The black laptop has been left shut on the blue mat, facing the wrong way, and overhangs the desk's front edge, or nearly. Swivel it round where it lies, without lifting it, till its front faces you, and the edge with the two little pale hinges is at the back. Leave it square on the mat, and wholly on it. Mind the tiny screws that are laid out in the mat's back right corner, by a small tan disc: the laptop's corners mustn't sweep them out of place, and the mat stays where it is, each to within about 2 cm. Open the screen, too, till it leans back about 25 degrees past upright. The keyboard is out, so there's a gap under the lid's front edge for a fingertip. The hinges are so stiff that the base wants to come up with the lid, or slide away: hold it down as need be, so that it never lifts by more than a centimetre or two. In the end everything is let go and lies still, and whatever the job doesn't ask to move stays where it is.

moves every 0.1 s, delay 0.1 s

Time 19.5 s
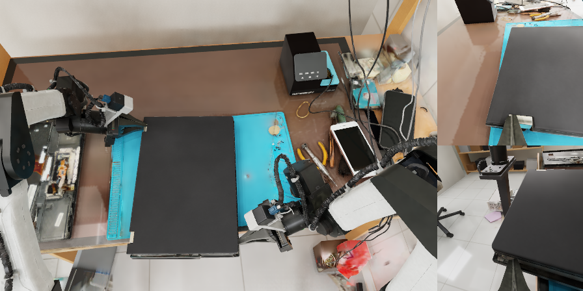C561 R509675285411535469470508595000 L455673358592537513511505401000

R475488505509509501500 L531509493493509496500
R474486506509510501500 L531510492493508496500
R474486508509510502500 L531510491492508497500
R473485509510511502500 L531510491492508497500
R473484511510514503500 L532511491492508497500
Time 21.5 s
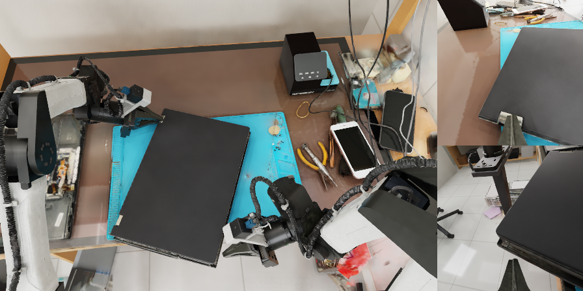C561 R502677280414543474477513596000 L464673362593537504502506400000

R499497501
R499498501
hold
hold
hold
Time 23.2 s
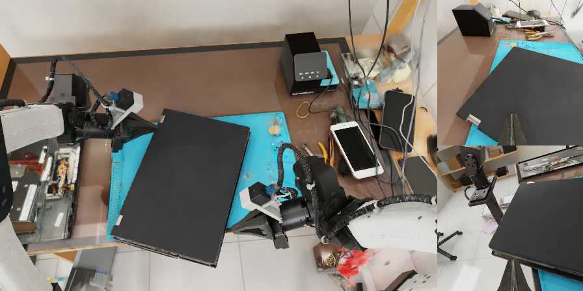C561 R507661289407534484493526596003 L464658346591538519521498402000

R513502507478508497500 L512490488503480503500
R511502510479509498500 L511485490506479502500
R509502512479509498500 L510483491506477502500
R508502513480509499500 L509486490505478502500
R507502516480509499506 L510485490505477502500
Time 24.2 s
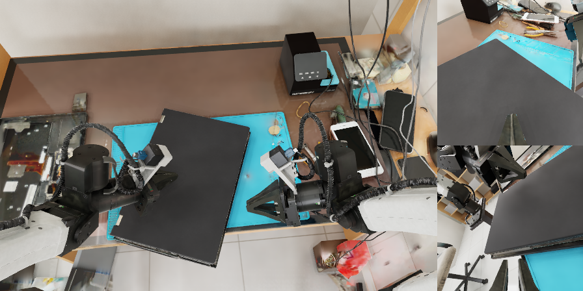C561 R514659302404529494514562577012 L478658315576547546553497415000

R505501520482509501506 L507486494504471499500
R506502521481510501506 L506488494503468499500
R506503519483509501500 L504493493502470499500
R506502521483509501500 L502495493501468499500
R505502522482509501500 L502495493502465499500
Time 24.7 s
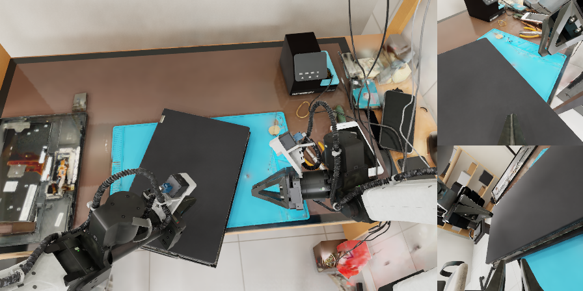C561 R517658310404527502522575562017 L487657302566548558566500425000

R505503520483509501500 L501494494502468498500
R506504520482509500507 L504491496503467498500
R507504521481510500507 L508488497504464497500
R506504520483509500500 L511486497505468496500
R507507520480510500500 L511487493505468495500
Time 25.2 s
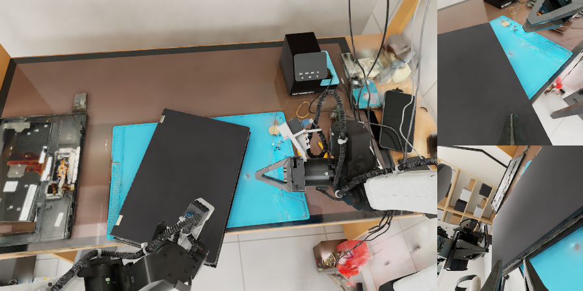C561 R520656318404526509527584547023 L494660291549553569581502441000

R507510520478511499500 L508489491505466496500
R507511519480510499500 L508490491505470496500
R507512521479511499506 L509496487506470497500
R506515523478513498506 L505502487506469499500
R506517521479512498500 L504503489507473500500
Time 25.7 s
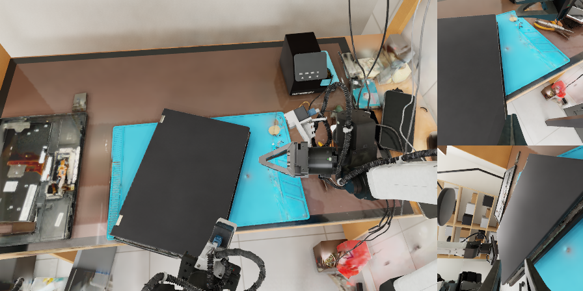C561 R522654325404525514528591530027 L503661282529556578593500464000

R503522522479513498500 L498510493508477499500
R502526522479513498500 L490515500510480500500
R500527522481513498500 L492518502510484500500
R497525521485512498500 L496515503510488500500
R495523519490510498500 L497508505510492498500
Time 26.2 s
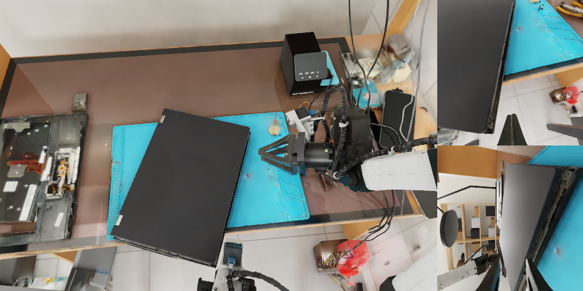C561 R523659331406529519530595504029 L504671276510558581599502487000

R495522517492509499500 L500504507511494498500
R494520514494507499500 L501502507511496499500
R493518511496505499500 L502502507511497500500
R493516510497505499500 L503500507510498500500
R494516509498504499500 L504499507510499499500
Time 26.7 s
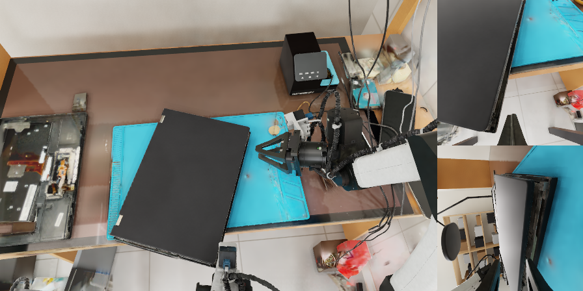C561 R522664335408531522530595493029 L502677276504558581600502493000

R494517508498504498500 L505499507510499499500
R494517508497504498500 L505501507510499499500
R495515507498504498500 L505500507510499499500
R496513506499504499500 L506497507510499498500
R498512505499503499500 L507494507510500498500
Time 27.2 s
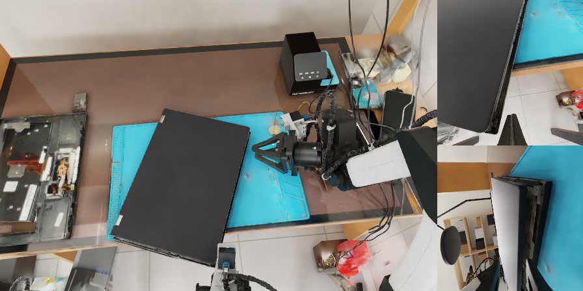C561 R520667337408531523530595491029 L502679276503558581600503495000

R498511504499503499500 L507494507510500498500
R498511503499503498500 L507494507510500498500
R499511503499503498500 L506494507510500498500
R499510502 L506493506509500498500
R500507502 L506491505508500498500
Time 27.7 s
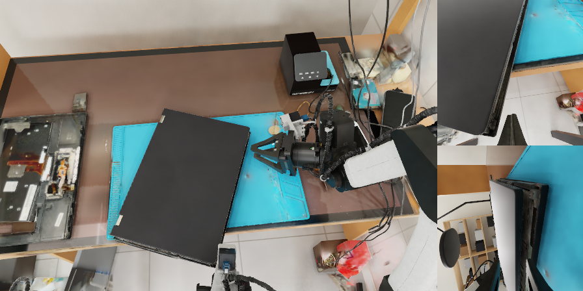C561 R520668338409532525531595490029 L502680277503556583600503495000

R500503501 L505492504506500498500
L502494502505500500500
L499498501
hold
L497500500
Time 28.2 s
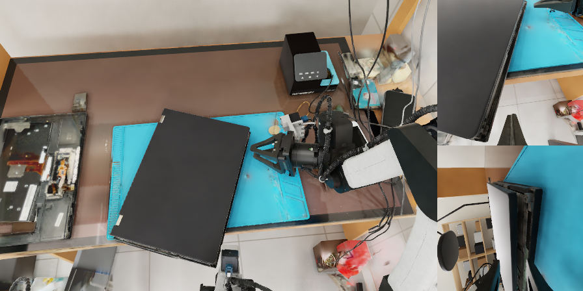C561 R520669338409533526531594489029 L504677278504550586600500495000

L497500500
L497500500
L497500500
L498500500
hold
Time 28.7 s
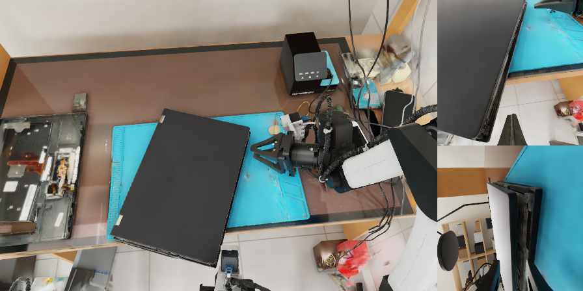C561 R520669338409533526531594489029 L504677278504550587600501495000

hold
hold
R498501499 L499501500499500500504
R495502500 L498501500
R491503502 L496501501
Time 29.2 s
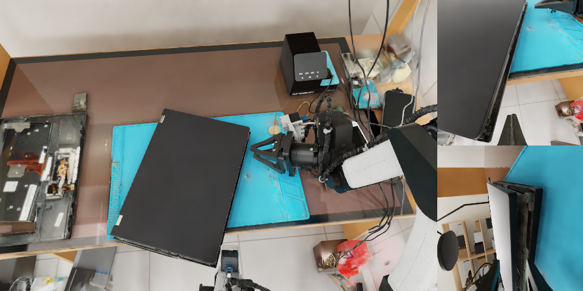C561 R520669338409533526531594489029 L504677278503550587600502495000

R488504505 L495501502
R486504508 L493501502
R485500511 L491501502
R485498513 L491500502
R486498513 L493499503
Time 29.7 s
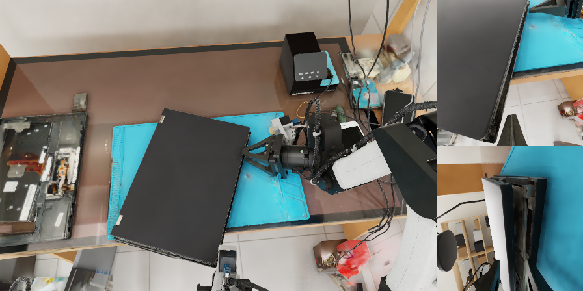C561 R514672337409534523532594488029 L502678278502550587600504495000

R490498512 L497497502499501497500
R489499511 L499496502499501496500
R487500511 L499495502499501495500
R484500511 L498495502499500496500
R490502508 L498495502499500497500
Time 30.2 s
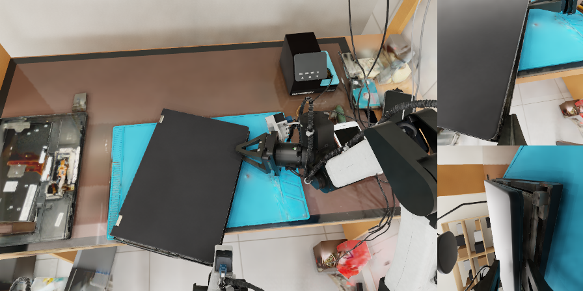C561 R511671339409533524531594489029 L500679278503550587600504495000

R496504506500501500494 L498495502
R499506505500500500494 L498495502
R499506504500500500488 L498495502
R500506503500500500488 L498495502
R500504503500500500489 L498496502
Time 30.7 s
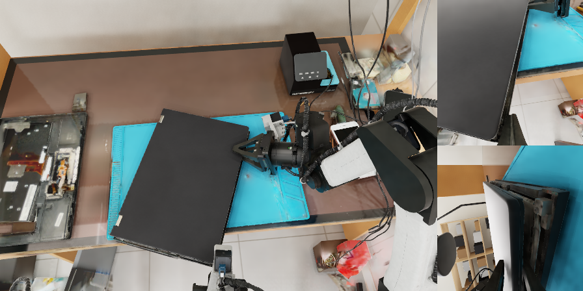C561 R509672340409533525531594490018 L500678278504550587600503494000

R500505503500501500491 L498498502
R500505503499501500494 L498501502
R501505503499501500495 L498502501
R501505503498501499504 L498502501
R501505502 L498502501
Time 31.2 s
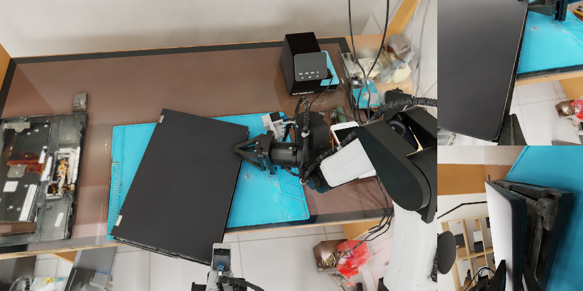C561 R509672340408532525530595491016 L500677279505550586600501494000

R501505502 L498502501
R501505502 L498502500
R501504502 L498501500
R501504502 L498501500
R501504502 L498501500
R500504502 L498501500
R501504502 L498501500
R501504502 L498501500
R501504502 L498501500
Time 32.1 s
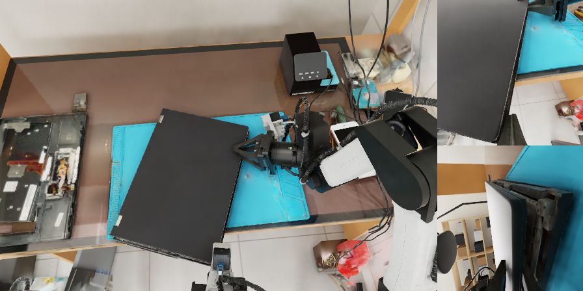C561 R509672341408531525530595491016 L501677279505550586600500494000

R501504501 L498501500
R501504501 L498501500
R501504501 L498501500
R502504500 L496501499
R502504500498503499500 L495501499
R504504498499505499500 L492501498500501501500
R506503496499506500500 L488500497
R508503494499508500500 L485500496
R510503492499508501500 L483500496502502502500
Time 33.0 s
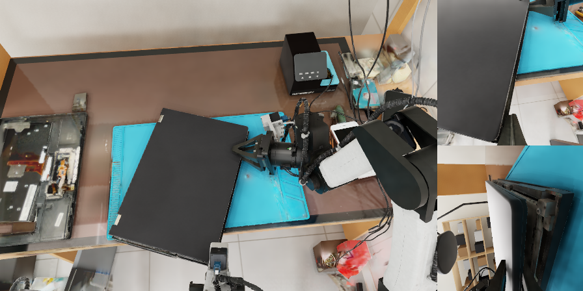C561 R509672340408531526529595491016 L499677279506551586600499494000

R512503490499508501500 L482500496502502502500
R513502488499508501500 L481499496503502502500
R514502486498509500500 L480499497503501502500
R516502485498510500500 L479499497503501502500
R516502485498512499500 L478500498504501502500
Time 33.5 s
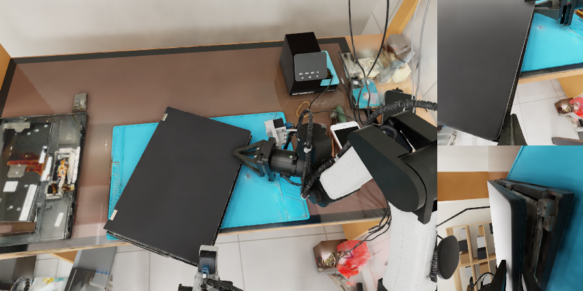C561 R509672338410528533527596490015 L495677277508550586600499491000

R516502484498513499500 L476500499504501502500
R516502484498515498500 L475500500505500502500
R517501485498516498500 L474500501505500502500
R517501485498516498500 L474500502505500502500
R518501485498516498500 L474499503505500502500
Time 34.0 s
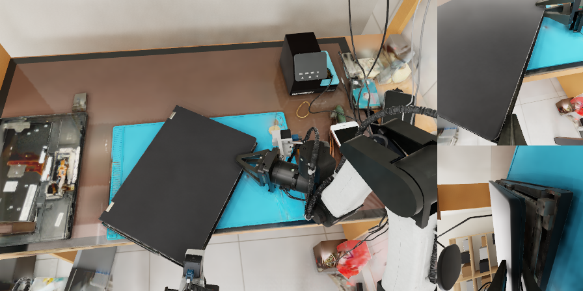C561 R511672333416527546524596487014 L488677276511548587599498489000

R517501485497515498500 L474499503506500502500
R518501485497514498500 L474499504506500503500
R518501485497512498500 L473499505507499504500
R518501485497510498500 L472498507507499504500
R516501485497513498500 L474498507506499505500
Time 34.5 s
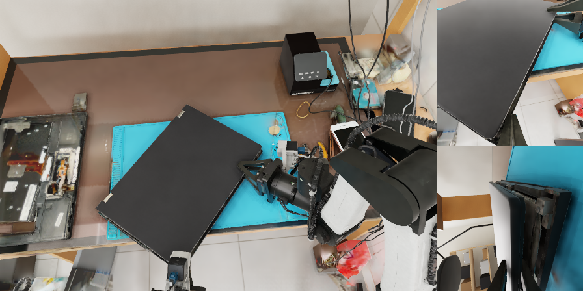C561 R512672330422527557522596484014 L483677276513546588599495488000

R515501486497516498500 L475499507506499506500
R516501488497520498500 L477499507505498506500
R516501490497521499500 L481499506505498506500
R516501492497522499500 L484498506505499505500
R517501493497523500500 L485498505504499504500
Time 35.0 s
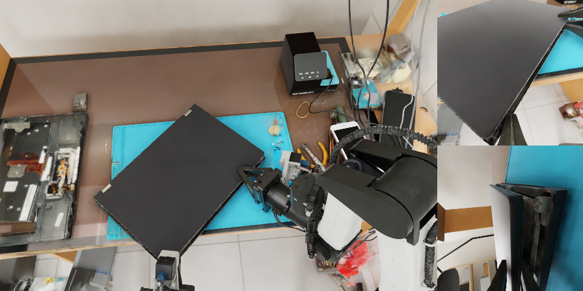C561 R512672327432527568520596481014 L478677277511544589599497489000

R518501491496526500500 L483498506505499503500
R519501489496528501500 L482497506505499502500
R520501488496524501500 L482496507505499501500
R522501489496518501504 L485494507505499500500
R522501490496513501500 L487494508505497499500
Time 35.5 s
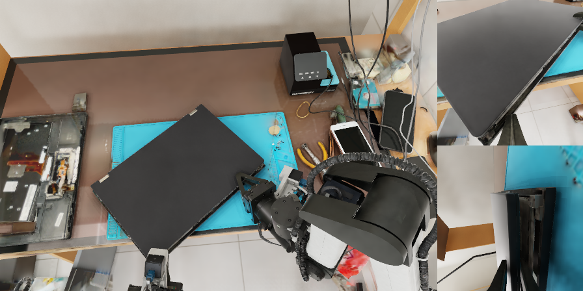C561 R511672323448527581515596478014 L471677279508542590599502490000

R522501490496511500500 L487493509506496498500
R522501489497510500500 L485493511506495499500
R522502487497509499500 L484493511506495500500
R521502486497508499500 L482493512507495501500
R520502486497507499500 L480492513507495501500
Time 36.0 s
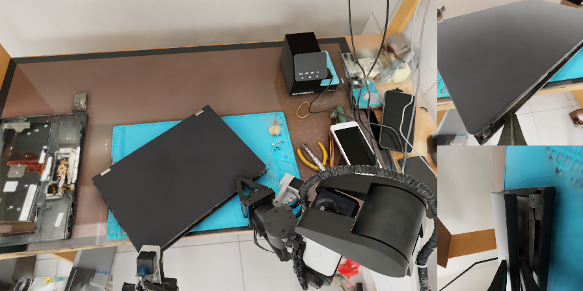C561 R511672321454527585512596476014 L468678281506542590600499494000

R519502485497506499500 L479492514507494502500
R519502484496506498500 L478492515507493503500
R518503484496506498500 L479492515507493503500
R517503483496506498500 L479491515507493504500
R516504483496506498500 L480491514506493504500
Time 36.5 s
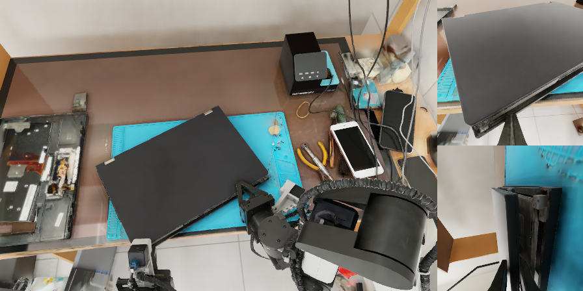C561 R511671318459526587510597476013 L464678284499542591600497503000

R516504484496506498500 L481491514506493504500
R515504485496506498500 L482491514506494504500
R514505486497505498500 L483491514506494504500
R513504486497505498500 L484491514506495504500
R512504487497504498500 L486491514506496505500
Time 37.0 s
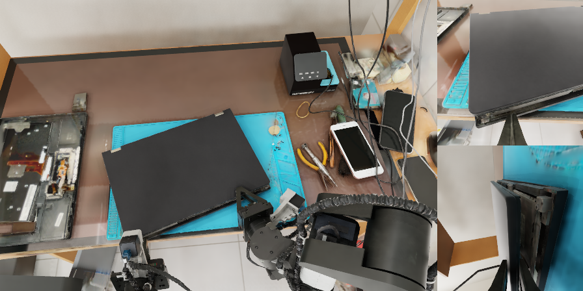C561 R511671314464526589508596475013 L459678288490542590599497513000

R512504487497504498500 L487491514506497504500
R512504487497503498500 L489491514507497504500
R511503486497503498500 L490491514507497503500
R511503486497502498500 L492491515507497503500
R510503486497501498500 L493490515507497502500
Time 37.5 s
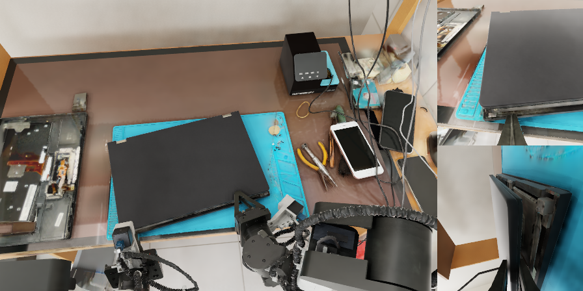C561 R510671311467527591506596474012 L453678292481543589598500521000

R509503486498501497504 L495490516507497501500
R509503487498502496500 L497490515508498501500
R510504487498502496500 L499490515508498500500
R510504488498502496500 L502489514508499500500
R509504488498501495500 L504488515508500498500
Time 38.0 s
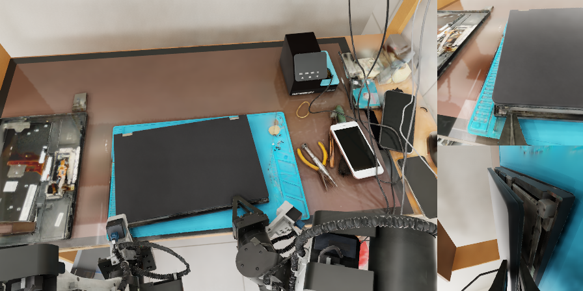C561 R509672309470527592504596473012 L448678295475543587597505525000

R509504488498499495500 L504488515508500498500
R508504488498498495500 L506488515509500497500
R509503489498497495500 L509488513509500497500
R509503490498497495500 L511488512509500496500
R509503490498497495500 L511488510509500495500
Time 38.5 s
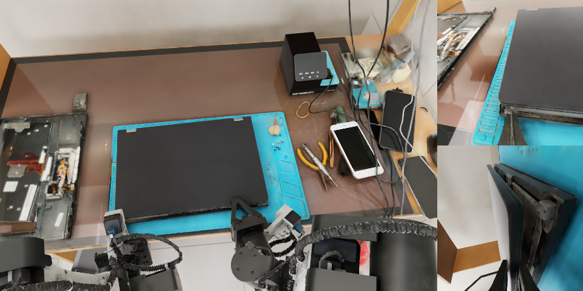C561 R509672308471527592503596473012 L446678297474542587597508525000

R509504490498497494500 L512488510509500495500
R509504490498497494500 L512488509509500494500
R509504490498497494500 L512488509509500494500
R509504490498497494500 L512488509509500494500
R509504490498497494500 L512488509509500494500
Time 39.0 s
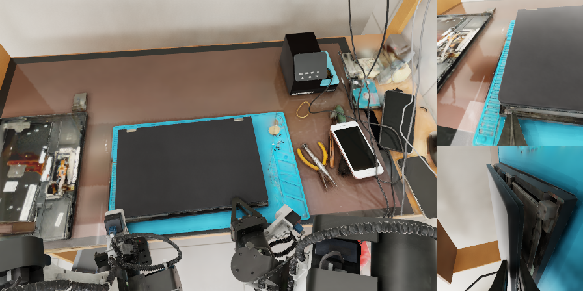C561 R509672308471527592503596473012 L446678297474542587597508524000

R509504491498497494500 L512488509509499494500
R509504491498497494500 L512488509509499494500
R509504491498497494500 L512488509509499494500
R509504491498497494500 L512488509509499494500
R509504491498497494500 L512489509509499494500
R508503492498497494500 L511489503509499494500
R507503493499498494500 L510490497509499494500
R504503496499499494500 L515490489509502495500
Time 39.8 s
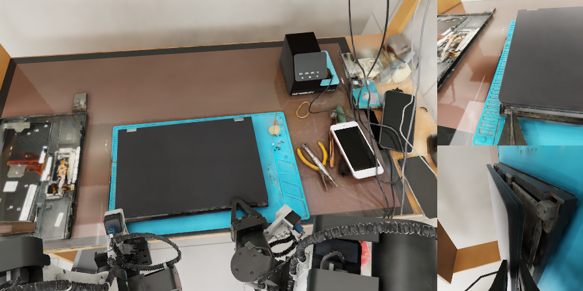C561 R509672308471527592503596473012 L446678297474542587597506525000

R501502499498500494500 L519492482507504496500
R501499499498500494500 L528491489505507497500
R501497499498499495500 L533489499504508497500
R501492500498498496500 L538489506504509497500
R501487500499498496500 L546488509503512497500
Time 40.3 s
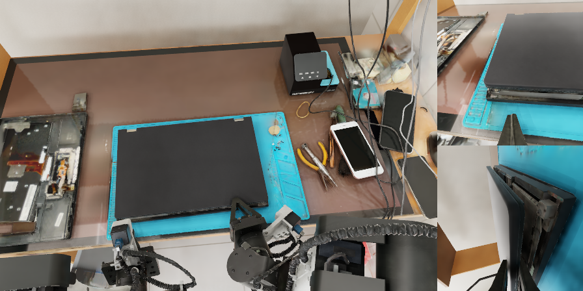C561 R509672308473528592504596472012 L452677292480540590598504519000

R501483500499498496500 L552487510503513495500
R500482500500498496500 L551486510504513495500
R501482501501499496500 L547487509504511495500
R501483501501499496500 L538489507504508494500
R501483501502499497500 L535489507503507493500
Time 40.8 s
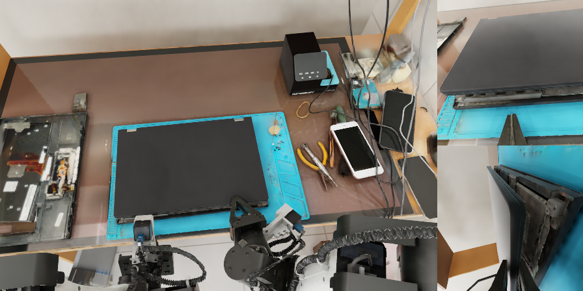C561 R509670308474531592506595469013 L464675295491540591600507506000

R501482501 L533490506503506493500
R501482501 L532490505503506493500
R501481501 L532490504502506492500
R501481501 L532490504502505492500
R501480502 L531491504502505491500
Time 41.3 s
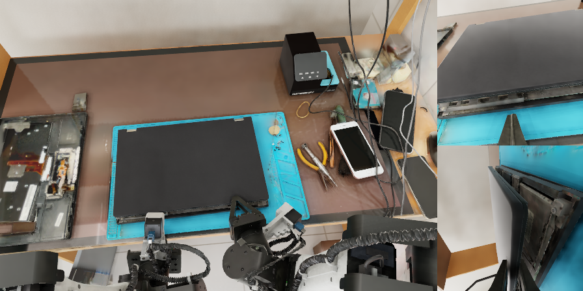C561 R509669308475532591507595469013 L467674296495539592600509502000

R501480502 L531491504501505491500
R501480501 L528492503501504491500
R501480501 L525493502501504492500
R501481501 L524493502501503491500
R501481501503500500500 L522493502501503491500
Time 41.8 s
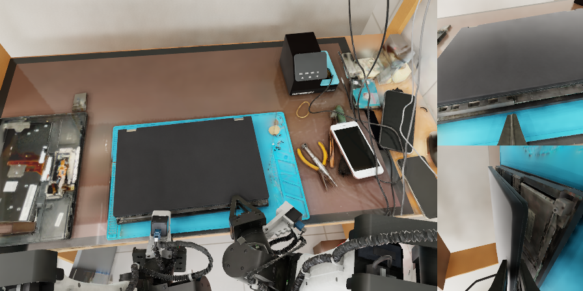C561 R509668308475533591508595468013 L470674296498539592600509498000

R501482501503500501500 L521493501501502491500
R501482501503500501500 L521493501501502491500
R501483501503500501500 L518494501501502492500
R501486501503500501500 L513496500501501494500
R501489502503500501500 L507498499501501497500
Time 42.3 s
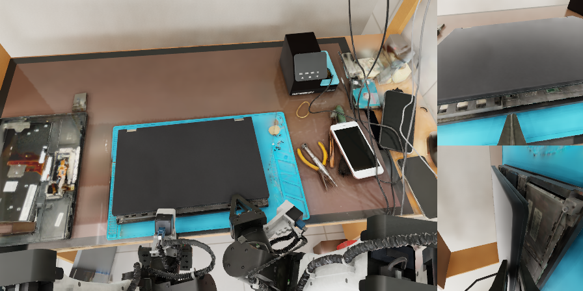C561 R509666308474533591508595468012 L474672297501539592600503498000

R501492502 L504499499
R501494501
R501495501
R501496501
R501497501
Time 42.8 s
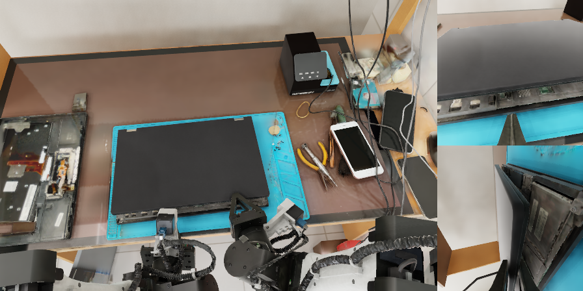C561 R509665308473532591509595470012 L476672297502538592600501497000

R501497501
R501498501
R501498501
R501498501
R501498501
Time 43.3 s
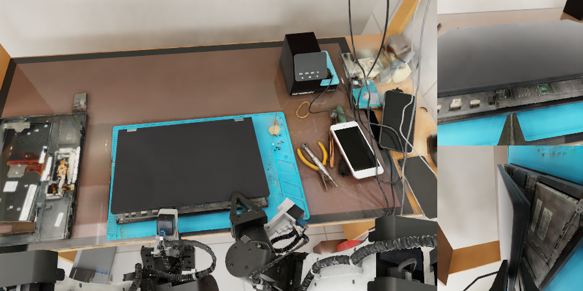C561 R509664308473531591509595470012 L476672297502538592600501497000

R501498501
R501499501
hold
R501498501
hold
L498500504
L498500508
L497500515
L495502520
L494507520
L497511518498502501500
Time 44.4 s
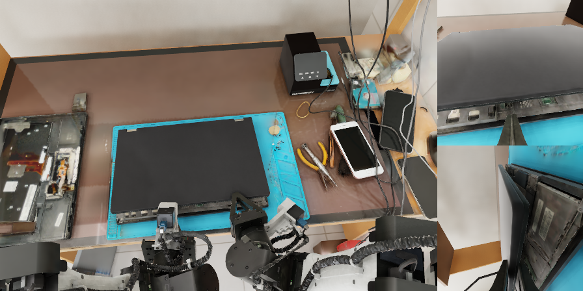C561 R509664309473530591508595471011 L475672302500537593600501500000

L501516511498503500500
L503519506498504499500
R500499502500501499514 L502515502498504498500
R500498504 L500514499496504499500
R498496506500500496506 L498514497494505501500
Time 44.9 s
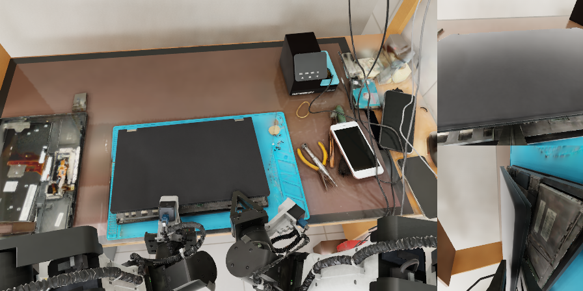C561 R509662309474529592507596472020 L475674305499533595600500501000

R495497507499498494500 L498515497493504502500
R494491508499498494504 L497515497493504502500
R494485510499499496500 L497515497493504502500
R494480511499500497505 L497515497493504502500
R493478511499500497500 L497514497493504503500
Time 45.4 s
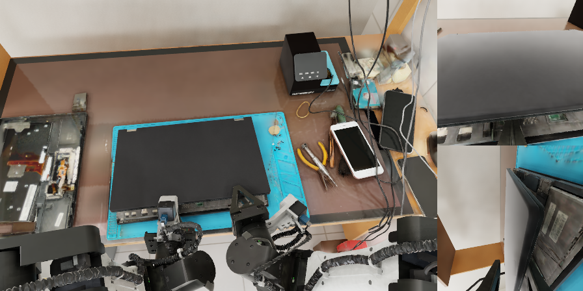C561 R510659310475529592510596473029 L476674306500532595600498500000

R493475513499501497500 L497514497494504504500
R492473514498501497500 L498514496494504504500
R491471517498501497506 L498514496494504504500
R491470519497501497506 L497514496494503504500
R490471521497501497507 L497514496494503504500
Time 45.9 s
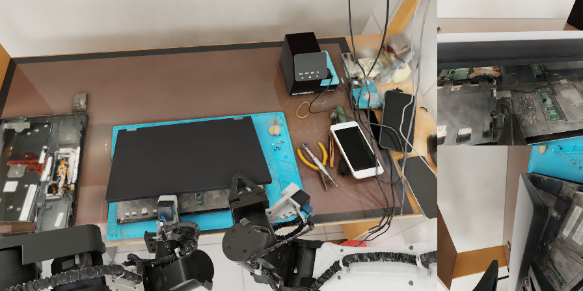C561 R509649313479530593513595472036 L476674306501532595600496500000

R489471524497501498500 L497514496494503505500
R488472526497500498506 L497514495494503505500
R488473528496500499500 L497514495494503505500
R487473529496499500507 L496514495494503506500
R486473531496498501505 L496514495494503506500
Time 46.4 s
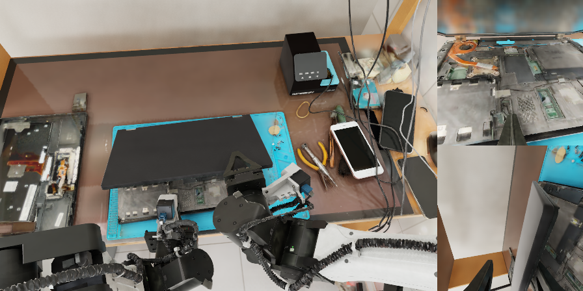C561 R509641320485532593517594470045 L476674306502533595600495500000

R485475532497497502508 L496513495494503506500
R485476533498496502505 L496513495494503506500
R484480534498495502507 L495514494494503506500
R484484535498495502505 L495513494494503506500
R483489537498495502508 L495513494494503506500
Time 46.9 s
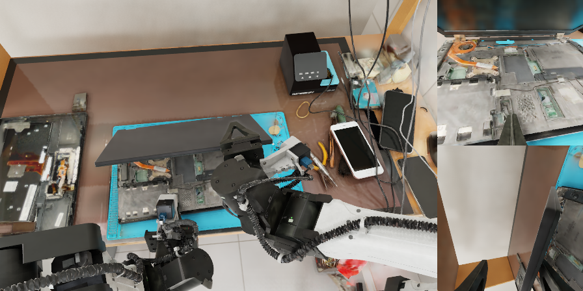C561 R508631329486531594516594471057 L476674306502533595600495500000

R482494538498495501505 L495513494494503506500
R482499540498495500508 L495513494494503506500
R481503541497494500506 L495514494494503506500
R480508541497493500500 L495513494494503507500
R480512541497492500500 L495513494494503507500
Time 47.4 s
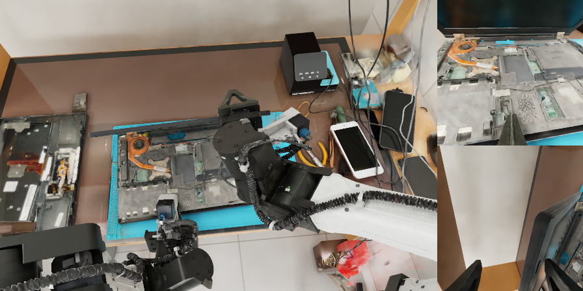C561 R507623340488528595514596474069 L476674306502533595600495500000

R479516541496492500500 L495514494494503507500
R479520541495491499500 L495514494494503506500
R479525541495491498500 L495514494494503506500
R478529540494490498500 L495513494494503506500
R478535540494490497500 L495513494494503506500
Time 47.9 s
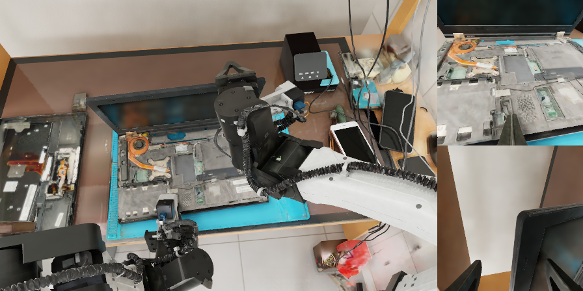C561 R506618354490522597510597479069 L476674306502533595600495500000

R478539539493489496500 L495513494494503507500
R478541539493489496500 L495513494494503507500
R478542538492489495500 L495514494494503507500
R478540536492488496500 L495513494494503506500
R478538533493488497500 L495513494494503506500
